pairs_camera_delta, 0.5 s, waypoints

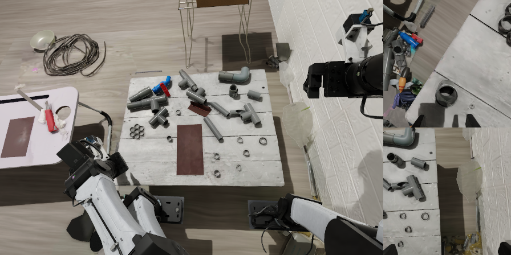R 310 -94 436, 11 -6 99, 99 1 -11, 95. L -259 131 667, -11 6 99, 85 -52 13, 39. Camera 700, -11 -40 -91

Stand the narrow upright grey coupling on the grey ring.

R: position x=+0 y=+0 z=+0 | L: position x=-4 y=+2 z=+34 rotation rx=+1.1 ry=-0.5 rz=-0.1
